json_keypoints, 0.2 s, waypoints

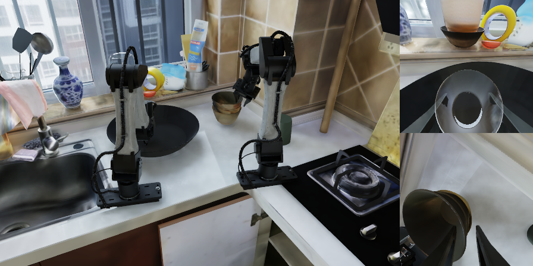R 382 -253 302, 37 9 -92, -56 -78 -30, 33. L 403 185 256, 95 13 -28, 15 -99 4, 68. Camera -756 150 898, 83 -16 -53, -19 -98 0
{"right": {"points": [337.6, -264.4, 412.6, 397.2, -232.8, 309.8, 367.6, -274.1, 293.7]}, "left": {"points": [288.9, 168.8, 290.0, 409.6, 141.5, 257.8, 396.0, 228.5, 253.8]}}

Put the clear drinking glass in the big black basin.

{"right": {"points": [337.6, -264.4, 412.6, 387.9, -245.7, 304.7, 376.8, -261.2, 298.7]}, "left": {"points": [288.8, 169.0, 290.4, 410.6, 134.5, 258.5, 394.8, 236.0, 253.9]}}
